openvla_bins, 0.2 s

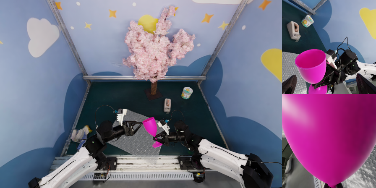R 89 282 732, -93 20 32, 31 -9 95, 8. L -21 169 660, 88 -27 40, 37 -14 -92, 94. Camera 874, 1 -63 -77

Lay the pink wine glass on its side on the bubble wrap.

128 113 120 118 130 148 1 128 128 128 128 128 128 255
